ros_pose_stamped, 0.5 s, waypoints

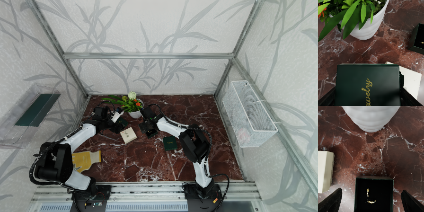R 390 12 80, 45 27 -85, 54 -84 1, 90. L 385 202 110, 53 -35 -77, -61 -79 -5, 85. Camera -115 -59 905, 63 -1 -77, -1 -100 0
right_pose: {position: {x: 0.3901, y: 0.0116, z: 0.0799}, orientation: {x: -0.924, y: -0.270, z: -0.262, w: 0.071}}
right_gripper: {position: 0.0904}
left_pose: {position: {x: 0.3845, y: 0.2024, z: 0.1099}, orientation: {x: 0.888, y: -0.311, z: 0.328, w: 0.084}}
left_gripper: {position: 0.0850}

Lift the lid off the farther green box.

right_pose: {position: {x: 0.3718, y: 0.0069, z: 0.0700}, orientation: {x: -0.957, y: -0.283, z: -0.057, w: 0.015}}
right_gripper: {position: 0.0779}
left_pose: {position: {x: 0.3845, y: 0.2021, z: 0.1101}, orientation: {x: 0.888, y: -0.311, z: 0.328, w: 0.085}}
left_gripper: {position: 0.0821}
